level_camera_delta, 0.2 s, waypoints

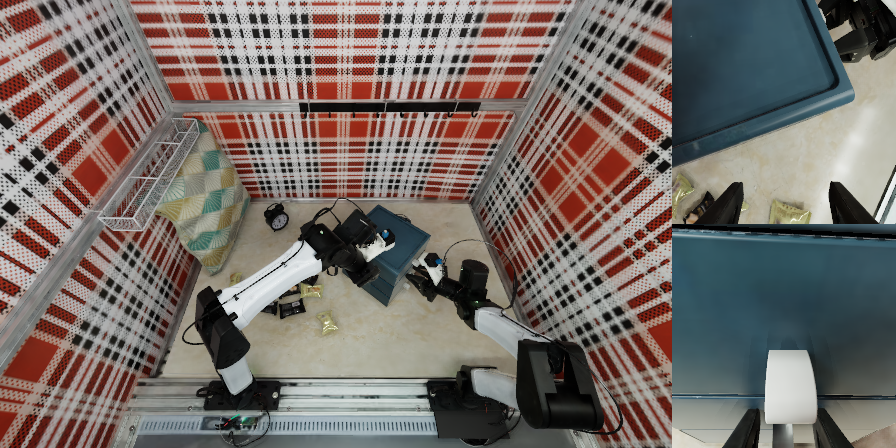R 243 765 435, -69 35 63, 66 -4 75, 34. L 86 657 388, 47 85 25, 45 1 -89, 57. Camera 895, 0 77 64, 100 0 0

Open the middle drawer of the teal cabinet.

R500519492492501500501 L465485498505514497501
